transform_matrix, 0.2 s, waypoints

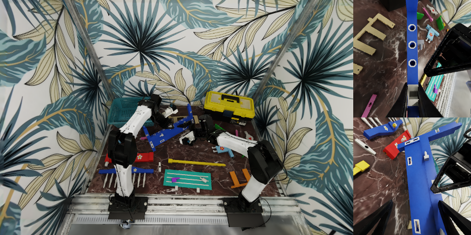R 354 27 164, 25 85 -46, 56 26 78, 92. L 389 86 187, 2 -64 -77, -78 -49 39, 18. Camera -114 68 893, 63 -1 -78, 0 -100 2
right matrix: -0.789 0.562 0.250 0.354 0.456 0.263 0.850 0.027 0.412 0.784 -0.464 0.164; gripper: 0.092
left matrix: 0.627 -0.779 0.019 0.389 -0.590 -0.491 -0.641 0.086 0.509 0.391 -0.767 0.187; gripper: 0.018

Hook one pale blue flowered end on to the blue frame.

right matrix: -0.608 0.720 0.336 0.349 0.605 0.146 0.783 -0.011 0.515 0.679 -0.524 0.165; gripper: 0.093
left matrix: 0.457 -0.889 -0.002 0.400 -0.738 -0.378 -0.559 0.062 0.496 0.257 -0.829 0.162; gripper: 0.000
